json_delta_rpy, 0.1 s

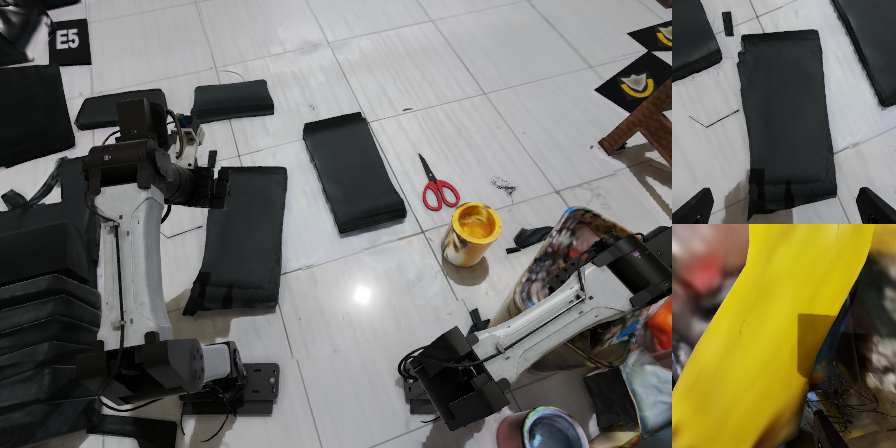R 99 -402 222, 19 -26 -95, -81 -59 0, 38. L 291 255 284, 47 -6 -88, -11 -99 2, 95. Camera -121 9 876, 50 0 -87, -1 -100 0

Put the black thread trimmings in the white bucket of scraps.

{"right": {"position": {"x": 7.7, "y": 2.1, "z": 8.8}, "rotation": {"roll": -1.0, "pitch": -1.1, "yaw": 0.2}, "grip": 0.41}, "left": {"position": {"x": 5.5, "y": -6.8, "z": -7.1}, "rotation": {"roll": 0.0, "pitch": -0.1, "yaw": -2.2}}}
